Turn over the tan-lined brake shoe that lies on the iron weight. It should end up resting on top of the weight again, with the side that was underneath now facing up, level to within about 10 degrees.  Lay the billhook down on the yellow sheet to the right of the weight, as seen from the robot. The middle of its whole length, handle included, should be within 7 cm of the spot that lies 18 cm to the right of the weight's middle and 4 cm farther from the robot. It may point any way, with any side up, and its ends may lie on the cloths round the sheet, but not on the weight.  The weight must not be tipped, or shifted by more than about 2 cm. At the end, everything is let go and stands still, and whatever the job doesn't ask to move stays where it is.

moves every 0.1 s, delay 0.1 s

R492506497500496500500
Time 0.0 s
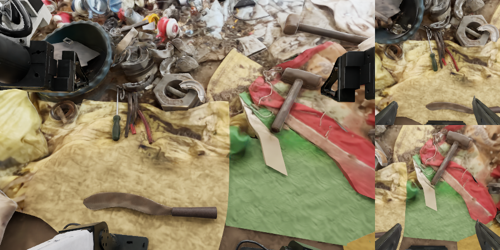C560 R566567303507587549599500487092 L437566314502587549600500496092

R484512493501492501500
R474517489502487501500
R466516486505483501500
R464514486505481502500
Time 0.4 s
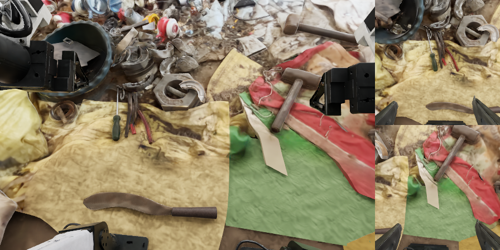C560 R562573300503588547600500493092 L437566314502587549600500496092

R463516486505481503493 L506504503501499499500
R462518488504480503493 L511509505502499499500
R463518487504480503500 L515510507503498499500
R464518487504480503500 L521513507505497498491
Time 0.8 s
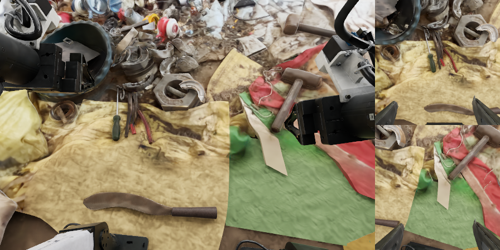C560 R551580295493587549599502511085 L439569316503587549600499494092

R463518487504480503500 L525514509508495497491
R464518487504481503500 L527517509507494497495
R464518486504481503494 L527519509506492497493
R464519485504481503494 L527520511507491497493
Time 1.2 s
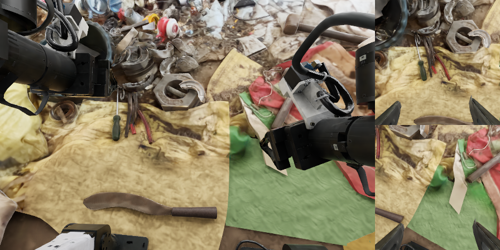C560 R540588290482585549596503529084 L449576320506584554600497494082

R464518485503481503500 L525519510507491497500
R464519485503482503500 L524518510507491497494
R464520486503482504500 L525518511507491496494
R466520485502483504500 L524518511507491496500
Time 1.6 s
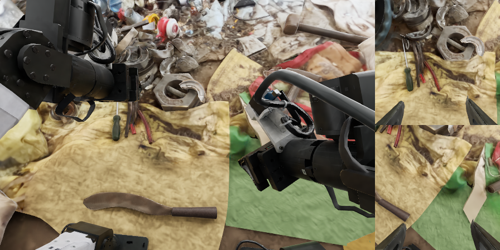C560 R529595286472584547588503548080 L460584325507580560600494497074

R466519484501484504495 L524519512507491497493
R465519484501484504495 L525522513506491497493
R466519484501484504500 L524524513505491498500
R467520484501485504500 L524526513505491498493
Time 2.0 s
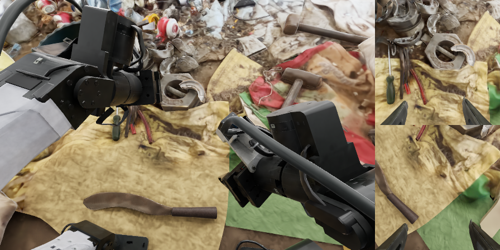C560 R518603281461582542576503564075 L470591329508574566599489500066

R467521484501485504500 L524525514506491497493
R469520484501485504500 L523524514505491497500
R469521483501485503494 L523525513505491498494
R468522483501485503494 L525525514506492498494
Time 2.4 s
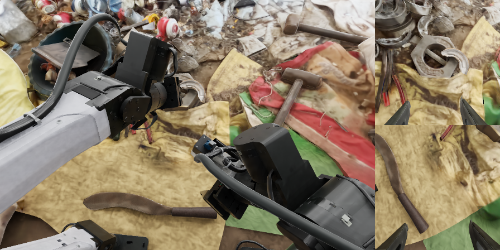C560 R508610276452580536563503577074 L480599334508570571599485504059

R469521483500485502500 L524525513506492498500
R470523483500485501500 L523526513505492498493
R470523483500485501500 L523525514506492498493
R472522484500486501500 L522523513506493498500
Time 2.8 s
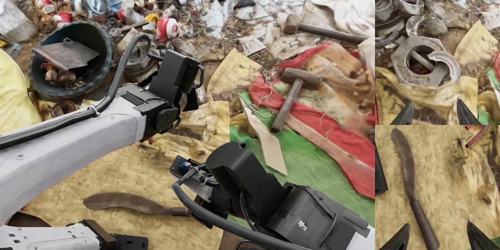C560 R497617271444577529548503587070 L490608338508565576598481507050

R482516488499490501500 L513517508504494500500
R484511490500491501495 L510513506503494500493
R484509490500490502495 L510509507504494499493
R483510489500490502500 L512509508505495499500
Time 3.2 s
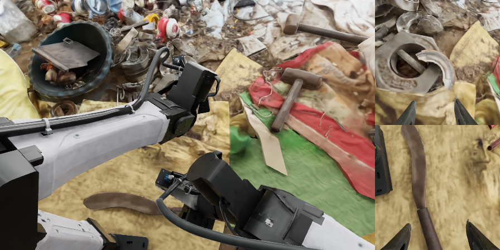C560 R491623268441578523540503592067 L496614341506562578597479509044

R486509489500490501500 L511507508504495499500
R488507489500491501500 L509504507504496499500
R490505491500492501500 L508500508504496499500
R490505492500493502500 L509497508505497498500
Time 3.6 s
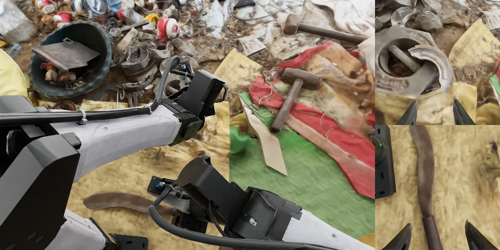C560 R487627266440578519534503594066 L499619342504561579597479511042

R490505492501493502500 L510496508505497498500
R491505491500492501500 L510496509505497498500
R492504492500493501500 L509496508505497499500
R494502493500494501500 L508493508504497499500
